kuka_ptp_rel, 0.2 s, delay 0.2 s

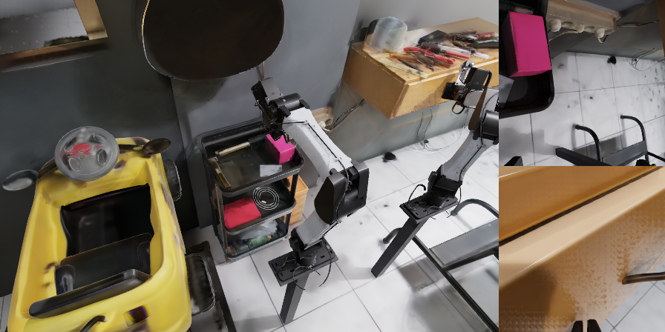R joints -48 85 55 8 -6 -4, 324 -603 231, 70 -61 -38, -65 -76 1, 5. L joints 4 75 85 -65 38 -9, 307 189 317, 49 -58 -65, -16 -80 59, 66. Camera -314 601 912, 62 -28 -73, -41 -91 0

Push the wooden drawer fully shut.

R: PTP_REL {A1 0.08, A2 0.02, A3 -0.18, A4 0.49, A5 0.03, A6 0.18}
R: GRIP(4.9)
L: GRIP(66.5)
